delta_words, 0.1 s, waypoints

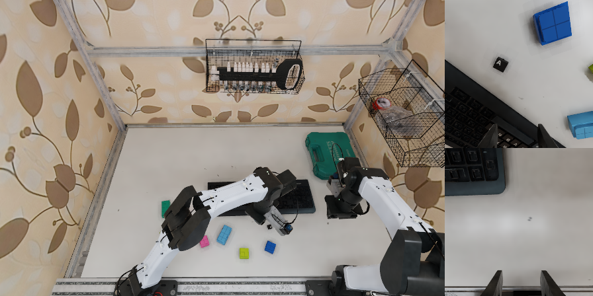R 379 801 341, 0 100 -1, 100 0 -1, 35. L 124 821 347, 3 100 2, -70 3 -71, 36. Camera 905, -1 78 63, 100 1 0

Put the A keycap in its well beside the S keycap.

R right 1 tipaway 0 open 1 L right 20 down 22 near 5 tipnear 1 cw 14 tipleft 3 open 1
